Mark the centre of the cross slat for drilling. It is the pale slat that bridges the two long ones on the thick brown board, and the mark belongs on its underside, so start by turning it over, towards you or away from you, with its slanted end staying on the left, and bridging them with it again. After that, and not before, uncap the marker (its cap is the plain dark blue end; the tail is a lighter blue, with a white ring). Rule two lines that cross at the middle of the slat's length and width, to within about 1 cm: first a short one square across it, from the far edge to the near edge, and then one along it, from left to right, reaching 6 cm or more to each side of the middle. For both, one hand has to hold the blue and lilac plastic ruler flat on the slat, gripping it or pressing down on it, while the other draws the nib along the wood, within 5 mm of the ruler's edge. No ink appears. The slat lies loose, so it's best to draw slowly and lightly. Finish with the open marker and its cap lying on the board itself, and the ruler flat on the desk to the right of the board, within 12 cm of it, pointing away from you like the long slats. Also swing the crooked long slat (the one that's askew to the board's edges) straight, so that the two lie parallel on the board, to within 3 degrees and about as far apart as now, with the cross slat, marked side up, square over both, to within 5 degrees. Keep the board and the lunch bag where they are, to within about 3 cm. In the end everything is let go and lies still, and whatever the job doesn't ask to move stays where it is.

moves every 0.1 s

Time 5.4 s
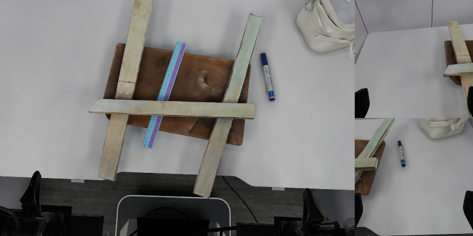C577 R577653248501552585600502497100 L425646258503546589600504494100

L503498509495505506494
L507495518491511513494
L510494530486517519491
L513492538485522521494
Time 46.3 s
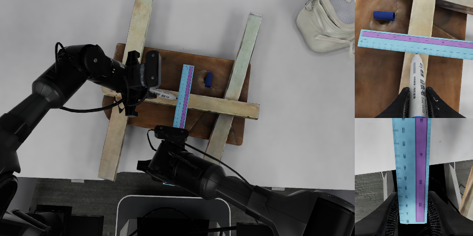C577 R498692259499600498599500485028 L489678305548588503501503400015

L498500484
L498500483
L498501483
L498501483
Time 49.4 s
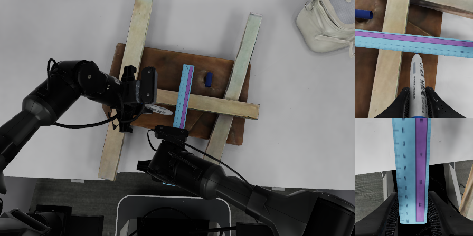C577 R498692259500600498599500485028 L487677296547588500498500400015

L494481501
R500496500 L478477502
R500493500 L463478502
R503484500500498500490 L465488499498492504490
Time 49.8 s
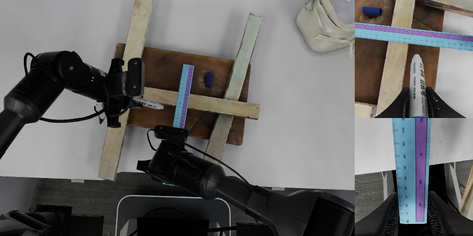C577 R498691259499600498599500486028 L480670298547588501501500400015

R507475500500495500490 L473496496497485507490
R523478502500484500490 L485502492496476509490
R537486505500475499490 L490506491496471509490
R547494509500468498490 L495505493499469507490
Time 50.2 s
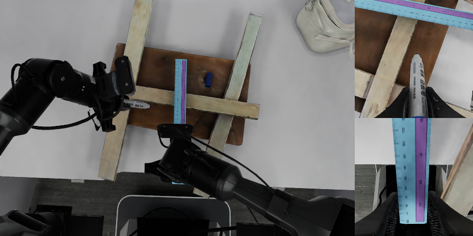C577 R505686259499600498600501504028 L474670296538592508526498403015

R552499512499465497490 L496503496502468504490
R550499519500464498490 L498500498504468501490
R549499524500464498490 L499498499505468499490
R546498530501463498490 L501495500506469496490
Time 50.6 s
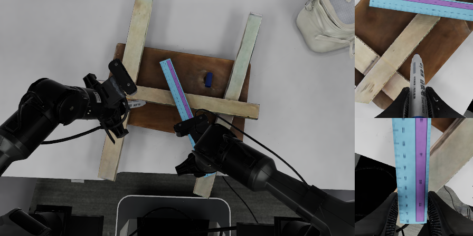C577 R521685265501600496591500541028 L473670294530593523558501418015

R545498534501463498490 L502494500507470493490
R542498539501463498490 L504492500507475492490
R539498541500463498490 L505492500506478491490
R534498545500463498490 L504494500505487493490
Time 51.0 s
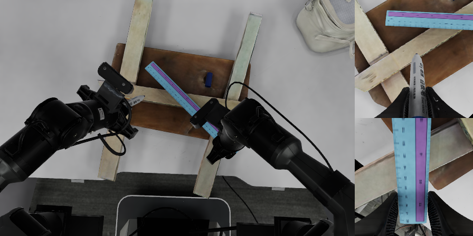C577 R534685277503600497568501573028 L474668294528589536578500438015

R529498549500463498490 L502497500503493496490
R524499553500463498490 L501499500502498498490
R520499555500463497490 L501499500
R514499549500468497490
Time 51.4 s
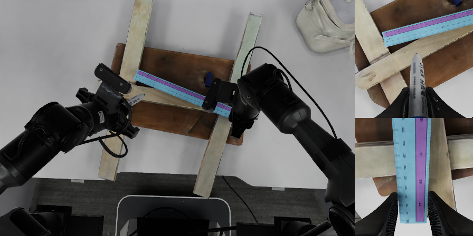C577 R541685294504600498534501594028 L474668294529588538581499441015

R510498542500473497490
R507500525500483498490 L501502500
R505503511499491499490 L501504501
R504507503499497499490 L501512501
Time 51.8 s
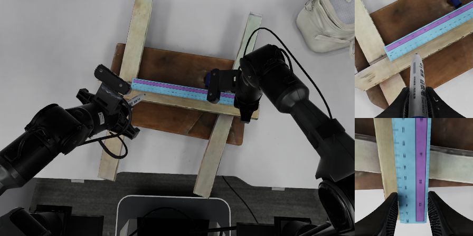C577 R543686302505600499516500599028 L475668294529587539581499441015

R503511502 L501518502
R502513502 L501521502
R503515501 L500522502
R503511501 L500516502
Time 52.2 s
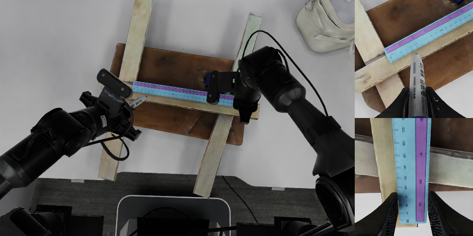C577 R543689302505600498515502599028 L475673294530587539581499441015

R503506501 L500510502
R502503501 L499506502
R503502501 L499505502
R503502501 L499506501
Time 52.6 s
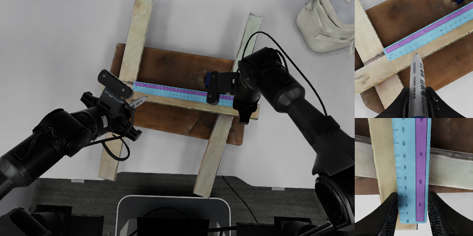C577 R543690302505600498515501599028 L475674294530587539581499441015

R503502501 L499506501
R503502501 L499504501
R502502500 L499503501
R502502500
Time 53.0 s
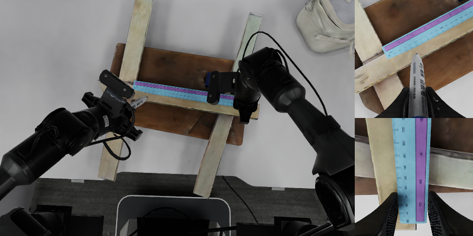C577 R543690302505600498515501599028 L475675295530587539581499441015

R502502499
R502501499
R501501499
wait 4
L500502503
L499504506
L499506507
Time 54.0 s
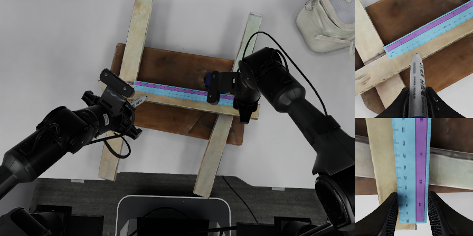C577 R543690302505600498515501599028 L475676296529587539580500440015

L500506507
L501507504
L502508502
L502506500
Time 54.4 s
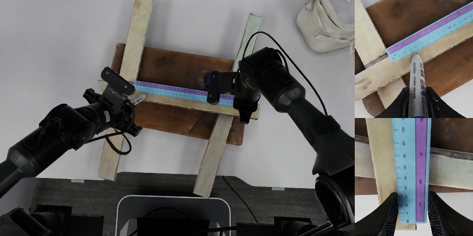C577 R543690302505600498515501599028 L475678298529587539580500440015

L501503499
hold
L501501498
L501501498
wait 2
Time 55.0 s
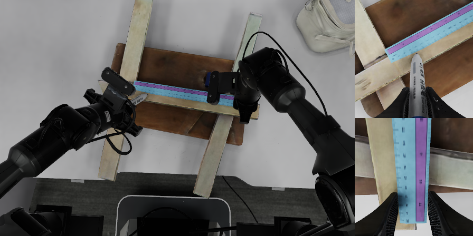C577 R543690302505600498515501599028 L475679298529587539580500440015

L502501499
L504501500
L507502499
L511502499
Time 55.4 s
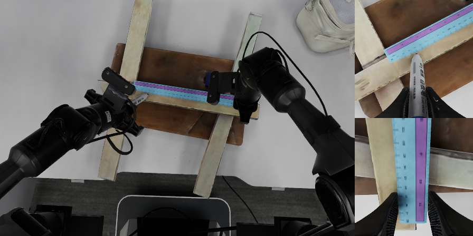C577 R543690302505600498515501599028 L475679298530587539581499441015

L513502498
L514502498
L514501498
L514503497
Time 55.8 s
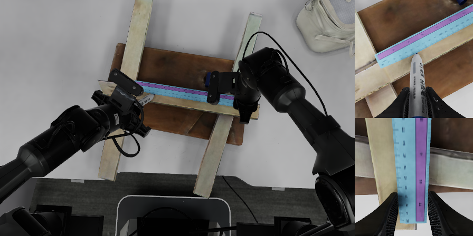C577 R543690302505600498515501599028 L480679297530587540581499441015

L513502497
L513502497
L513501497
L513501497
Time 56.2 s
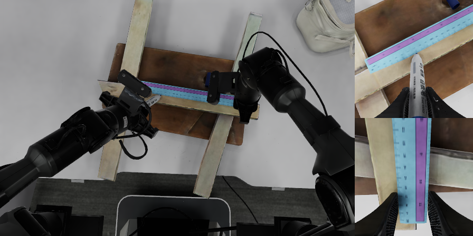C577 R543690302505600498516501599028 L484679297531586540581498441015

L512501497
L512500497
L512502496
L512503496
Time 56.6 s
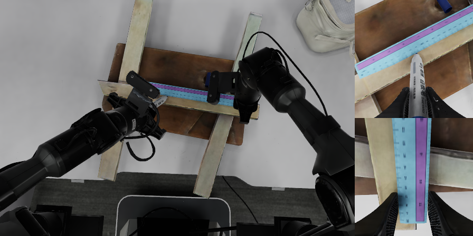C577 R543690302505600498516501599028 L488679296531586540581498441015

L512505497
L511506497
L511505496
L512504496
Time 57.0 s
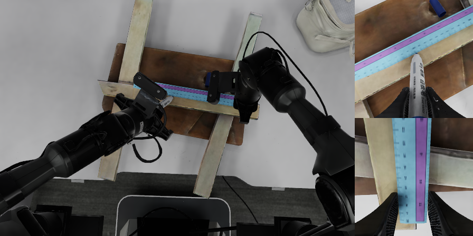C577 R543690302505600498517501599028 L492679296531586540581498441015

L512506496499501503490
L512507496499501503490
L511509495499500503490
L512510495499500503490
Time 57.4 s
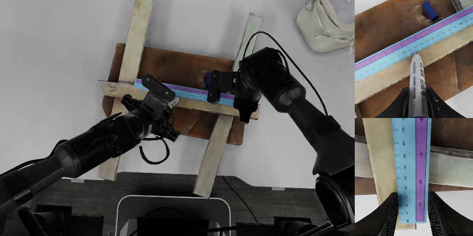C577 R544690302505600498517501599028 L496679295531586541581499441015

L512509495498500503490
L512508495498500503490
L512507495498501503490
L512507495498501503490
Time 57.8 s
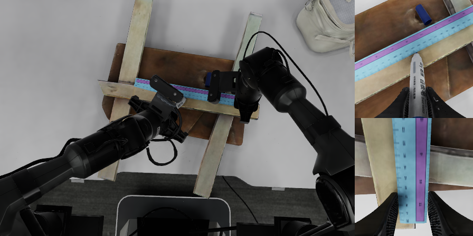C577 R544690302506600499517500599028 L500679295531586541581498441015

L512506495499501503490
R499501499 L512506495499500503490
R499501499 L512508495499500503490
R499501499 L512506496499500503490
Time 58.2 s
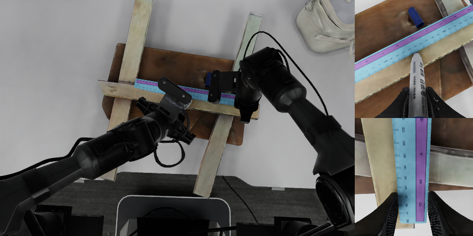C577 R544690303506600499516500599028 L503679294531586541581499441015

R499501499 L512505496499500503490
R498501499 L512505496499501503490
R498501499 L512504496
L512504496
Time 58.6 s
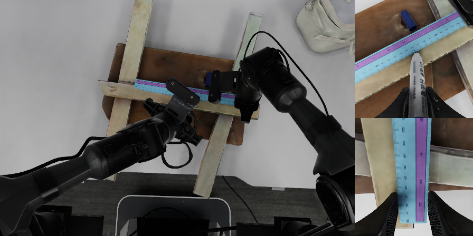C577 R544690303505600499516500599028 L507679293530586540581499441015

L513502496
L512502496
L508504497
L507504497
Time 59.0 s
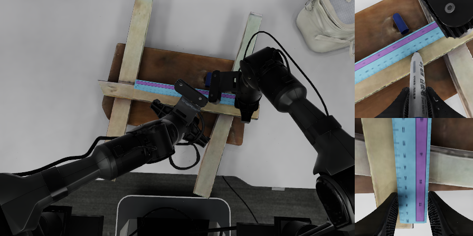C577 R544690303505600499515500599029 L511679292530586540581499441015

L507504497
L508503497
L509503497
L509502497
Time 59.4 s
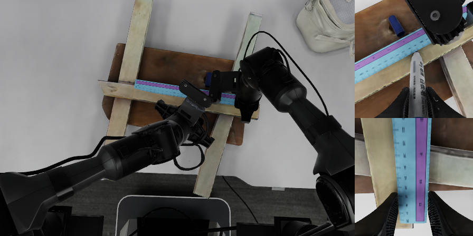C577 R544690303505600499515500599029 L513679292530587540581499441015

L506502497
L503502497
L501504498
L500504498
L500504498
L500500500500500500490
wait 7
L495491498
L490482497
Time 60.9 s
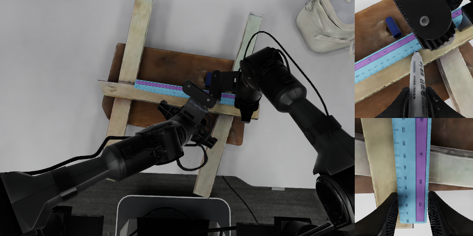C577 R544690303506600499515500599029 L514679292530587540580499440015

R500489499 L487478497
R500478499 L486474497
R502476497500504500490 L484475498
R503476497501508501490 L480475499
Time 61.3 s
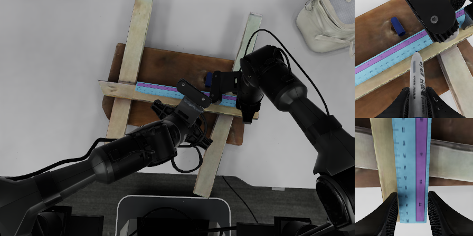C577 R545688301507600495516503599029 L511673291530587539580499440015

R508480493503520502490 L478475499
R513482490504530503490 L477475498
R517485485504537503490 L483476509499504503490
R519487484504540503490 L489477520498509507490
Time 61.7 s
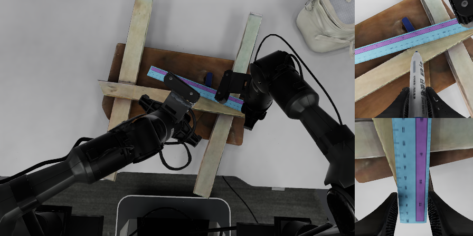C577 R550686295507599493543503590029 L505667292529588538579500439015

R518488485504541503490 L496480531497515508490
R517488486505541504490 L500485536496519509490
R517489486505541503490 L501493538496522507490
R517490486506542503490 L501496538496524506490
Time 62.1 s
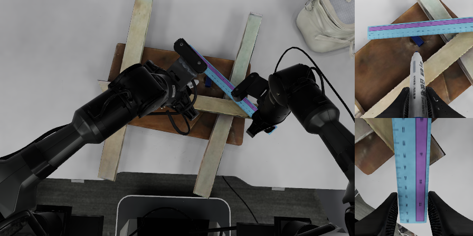C577 R556686287505599490576502565029 L505663305529591529565504424015

R516490486505542503490 L500500538497526503490
R516490486505541503490 L500502537497527501490
R516491486505541502490 L498505537499528497490
R516491486505541502490 L497507537501529495490
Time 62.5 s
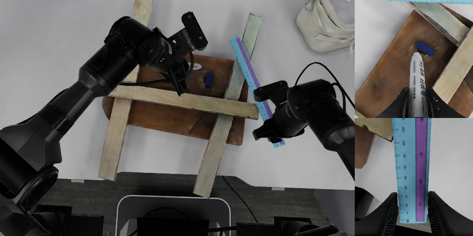C577 R561686281503599489595501532029 L506666317533593518545502411015

R515493487505541501490 L496510536503530493490
R515494487505540501490 L495511535505529492490
R509513494505528501490 L497512522504521494490
R504530501505517502490 L499511510502513496490
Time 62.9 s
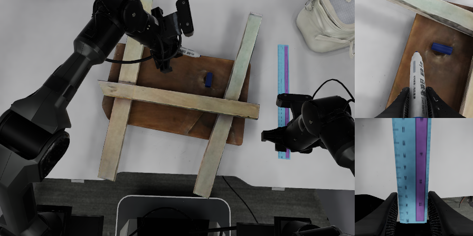C577 R566689274501599488600498491029 L503673330544589509516502401015

R500543507506508502490 L502510501500506498490
R498549510505505502490 L503510499500504499490
R498547511505504502490 L502512500
R498543512506504502490 L502514500499501500490
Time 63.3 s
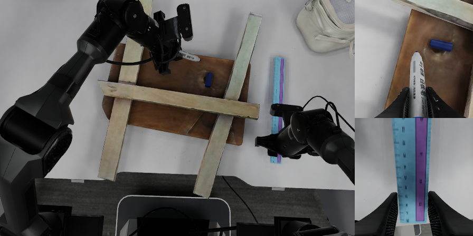C577 R567706273500599488599499488029 L504678330545589506512501401015

R498530512506503501490 L501512501
R498518512506503501490 L501508500
R498509510504503501490 L501502500
R499505507503503501490 L501498501
